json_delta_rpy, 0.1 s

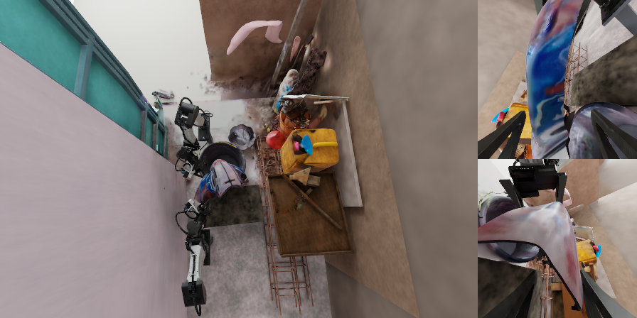R 54 -117 474, 40 91 -15, 42 -3 91, 60. L 34 38 443, 65 -75 -12, -41 -21 -89, 94. Camera 225 -166 1711, 1 23 -97, 100 -3 0

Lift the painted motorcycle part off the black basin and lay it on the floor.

{"right": {"position": {"x": 0.0, "y": 1.3, "z": -1.4}, "rotation": {"roll": -0.4, "pitch": 0.0, "yaw": 0.0}, "grip": 0.63}, "left": {"position": {"x": 1.6, "y": -1.4, "z": -0.1}, "rotation": {"roll": 0.0, "pitch": 0.1, "yaw": -0.1}, "grip": 0.99}}
